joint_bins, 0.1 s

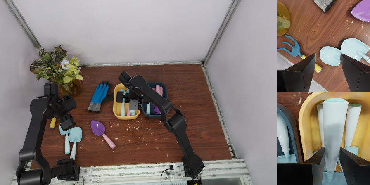R joints 39 130 120 -71 1 -140, 371 -7 99, 13 9 -99, 2 100 9, 17. L joints 6 74 68 -66 0 64, 268 338 175, 30 4 -95, -80 -53 -27, 37. Camera -111 -21 967, 53 -3 -84, -3 -100 1

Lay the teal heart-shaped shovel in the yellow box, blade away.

128 129 129 128 128 127 0 128 128 128 128 128 128 111
